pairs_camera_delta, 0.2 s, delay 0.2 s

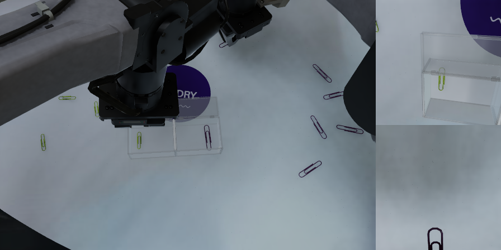R 77 -157 596, 0 36 93, 52 80 -31, 9. L -77 -8 512, -17 36 92, 98 -2 19, 21. Camera 567, 0 -36 -93

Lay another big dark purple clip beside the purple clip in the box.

R: position x=-19 y=+26 z=-59 rotation rx=-1.0 ry=-6.9 rz=-3.9 grip=-5 | L: position x=-47 y=-22 z=-2 rotation rx=+0.7 ry=+4.2 rz=-3.6 grip=+1
